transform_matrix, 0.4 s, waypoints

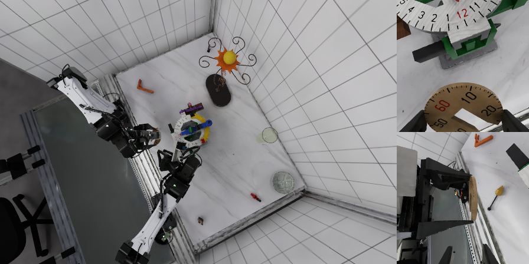R 163 -35 197, -26 87 -42, 56 -22 -80, 30. L 149 59 164, 55 -17 -82, -42 -91 -9, 77. Camera 297 -149 976, 8 16 -98, 89 -45 0
right matrix: 0.789 0.557 -0.259 0.163 0.439 -0.218 0.872 -0.035 0.429 -0.802 -0.416 0.197; gripper: 0.030
left matrix: 0.725 -0.415 0.549 0.149 -0.387 -0.906 -0.173 0.059 0.569 -0.087 -0.818 0.164; gripper: 0.077

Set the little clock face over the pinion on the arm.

right matrix: 0.780 0.589 -0.211 0.170 0.415 -0.234 0.879 -0.034 0.468 -0.774 -0.427 0.201; gripper: 0.031
left matrix: 0.670 -0.449 0.591 0.149 -0.399 -0.889 -0.223 0.038 0.626 -0.086 -0.775 0.178; gripper: 0.036
